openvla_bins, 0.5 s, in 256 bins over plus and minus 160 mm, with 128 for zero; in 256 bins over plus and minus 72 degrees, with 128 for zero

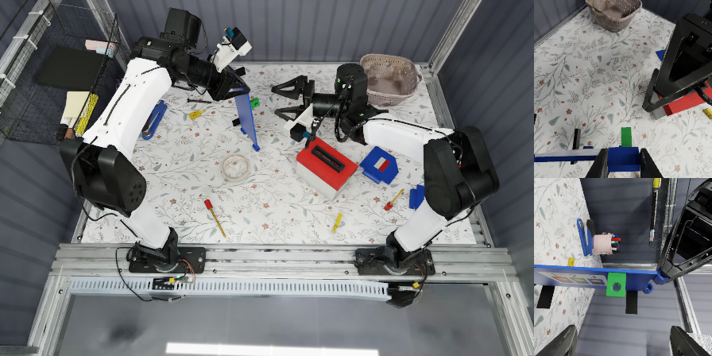R 28 -196 784, -96 -15 25, -12 -56 -82, 70. L -60 -223 753, 73 6 68, 45 70 -55, 23. Camera 840, -1 -47 -88

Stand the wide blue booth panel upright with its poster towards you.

128 128 128 128 128 128 197 128 128 129 128 128 128 0
